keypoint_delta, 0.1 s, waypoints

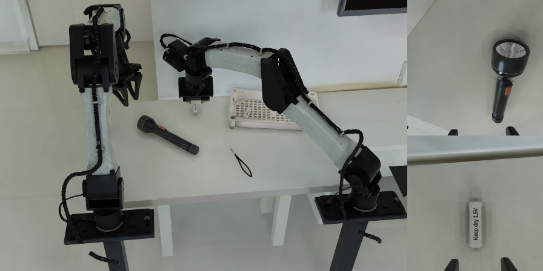R -27 813 1182, -1 89 47, 100 -1 4, 33. L -212 736 1075, 20 97 -13, 59 -1 81, 37. Camera 876, 0 63 78, 100 0 0

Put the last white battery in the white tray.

R496529520494495504485499505 L501500499498500500498500500
